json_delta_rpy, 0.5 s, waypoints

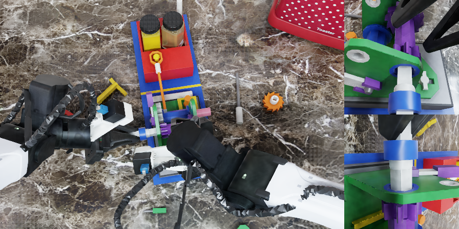R 242 -11 120, 61 38 -70, 72 11 68, 48. L 243 83 105, 11 -87 -48, -99 -16 6, 12. Camera 1 -2 853, 36 1 -93, 0 -100 -1

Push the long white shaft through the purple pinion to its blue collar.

{"right": {"position": {"x": -8.6, "y": -9.4, "z": 10.9}, "rotation": {"roll": -0.9, "pitch": -0.2, "yaw": -0.5}, "grip": 0.52}, "left": {"position": {"x": 2.1, "y": -7.6, "z": -0.9}, "rotation": {"roll": 0.0, "pitch": -1.5, "yaw": 0.5}, "grip": 0.00}}
